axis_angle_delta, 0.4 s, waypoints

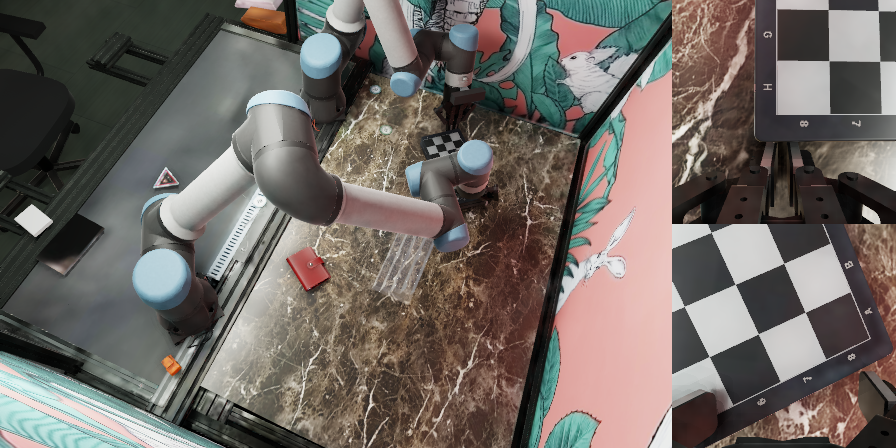R 535 224 34, 12 25 -96, 94 29 19, 85. L 406 453 26, 19 -24 -95, -76 -65 1, 8. Camera 488 -523 1135, -20 42 -89, 90 44 0

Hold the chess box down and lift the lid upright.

right position: -0.6 -0.2 1.4; rotation: 0.38 0.68 0.62 4.1; gripper: 8.5
left position: 0.0 0.0 0.0; rotation: 0.05 1.00 0.04 0.1
